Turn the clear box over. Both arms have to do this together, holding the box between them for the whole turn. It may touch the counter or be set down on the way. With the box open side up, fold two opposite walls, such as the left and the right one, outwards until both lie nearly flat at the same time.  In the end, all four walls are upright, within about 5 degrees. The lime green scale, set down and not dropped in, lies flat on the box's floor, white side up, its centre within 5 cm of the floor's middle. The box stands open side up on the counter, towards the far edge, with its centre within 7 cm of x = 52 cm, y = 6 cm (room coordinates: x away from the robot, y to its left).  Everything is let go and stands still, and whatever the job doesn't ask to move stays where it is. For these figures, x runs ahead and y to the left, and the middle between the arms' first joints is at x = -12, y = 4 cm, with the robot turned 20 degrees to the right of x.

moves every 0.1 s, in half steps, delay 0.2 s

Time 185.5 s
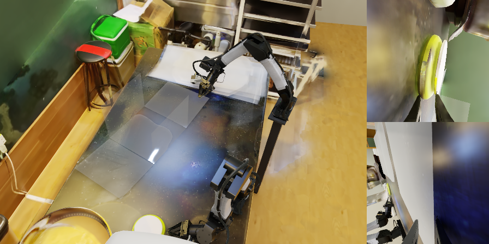C548 R518809574449558437537581545020 L482805371405530511470405505016

L497496499
L497496499
L499496498
L499496498
L499496498
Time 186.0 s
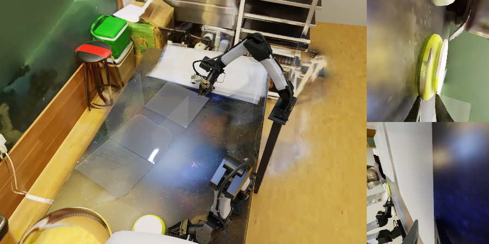C548 R518809574449558437537581545020 L482806372405531510470405505016

L499496498
L499496498
L499496498
L499496498
L492496497
L488496497
L479494496
L470494491
L467494490
L468496492
L478500494
L482502493503496501500
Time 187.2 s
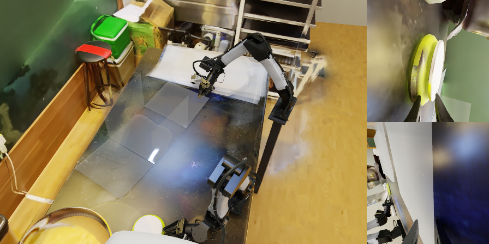C548 R518809574449558437537581545020 L478804372405530511471405507016

L482502493
L481506495
L483506496
L482502493
L480502493
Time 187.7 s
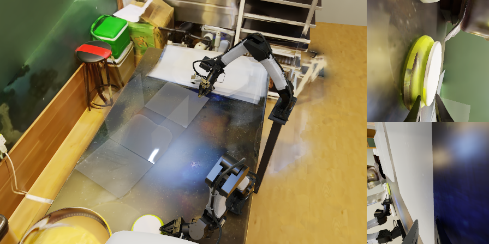C548 R518809574449558437537581545020 L475803372405529511471404507016

L482502494
L487504495
L491504493
L492504492
L492504492
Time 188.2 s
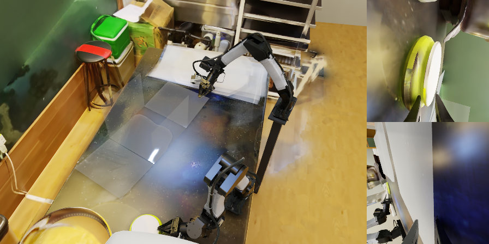C548 R518809574449558437537581545020 L473803372405529510471404506016

L492504492
L494504496
L497502497
hold
hold
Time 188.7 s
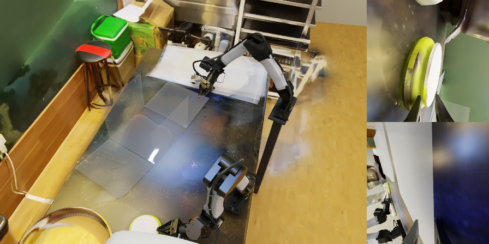C548 R518809574449558437537581545020 L473803372405529510471404506016

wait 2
L500506500
L500508500501500497500
L496510502
L492508501
L488508503
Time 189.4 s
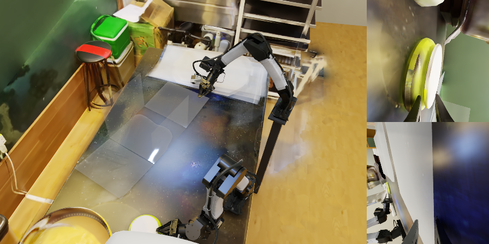C548 R518809574449558437537581545020 L472804371405529510471404506016

L486506504
L486506504
L492506501
L496504500
L499504498
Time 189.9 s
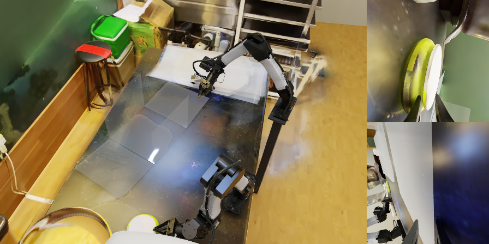C548 R518809574449558437537581545020 L469804372405529511471404506016

L500504500
L500504500
L500504500
L502504499
L502506499
L502504499
L502504499
L502504499
L502504499
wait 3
L501504502501500497495
L498504501499500498495
L498502501500500500492
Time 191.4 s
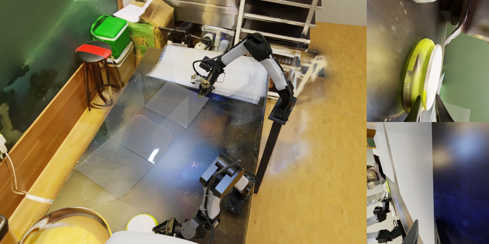C548 R518809574449558437537581545020 L468804372405530511471405506015

L496500502498500501495
L496498502499502503491
L496498502499502503491
L496496502499502503492
L496496502
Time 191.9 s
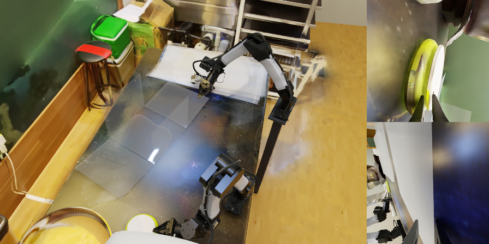C548 R518809574449558437537581545020 L468805372405531510470405505008

L496478502
L496460502
L496426502
L498396501
L492382497493502509492
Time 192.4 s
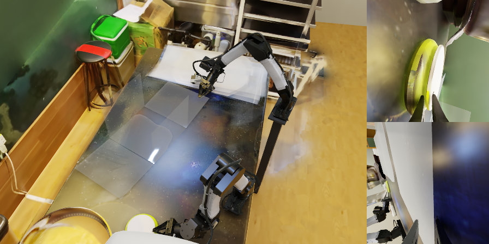C548 R518809574449558437537581545020 L468804372406533511467406504008

L487376490487502516492
L485404491487504516492
L489432494488504514492
L492454497492504512492
L493456499492504512492
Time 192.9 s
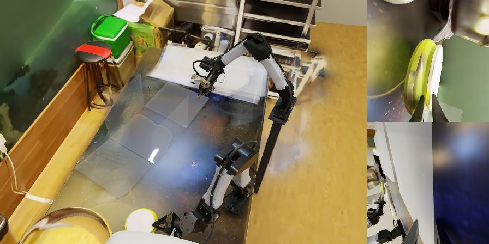C548 R518809574449558437537581545020 L469792372407535510465406502008

L493456499492504512492
L493456499492504512492
L493460499492504512492
L493470499495504509492
L496482502498504505492
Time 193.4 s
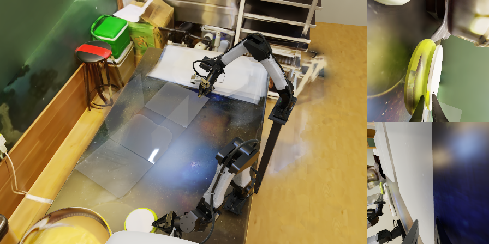C548 R518809574449558437537581545020 L468789372406533510467406504008

L499492503
hold
hold
hold
hold
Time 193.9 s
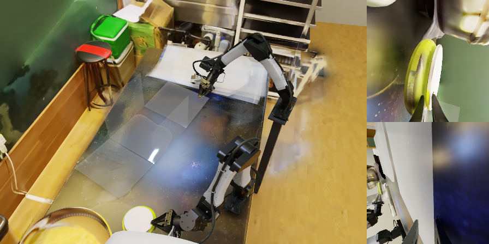C548 R518809574449558437537581545020 L468786372405530511470405506008

hold
L491500515500504500492
L482500529499510498492
L466498553499520498492
L457498568499526498492
L453500574497530499492
L470508552499520498492
L472514551501520497492
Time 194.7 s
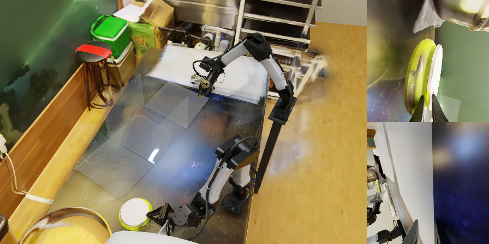C548 R518809574449558437537581545020 L462784380407530521471405510008

L468524559501522493492
L458524574501530493492
L467524560501524493492
L466522558500524496492
L464524563500524496492
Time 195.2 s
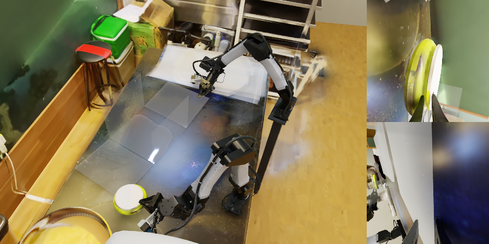C548 R518809574449558437537581545020 L454782393412530536474405515008

L458524576500530494492
L469526561501524493492
L468524559500524496492
L465524562500526494492
L458526576500530494492
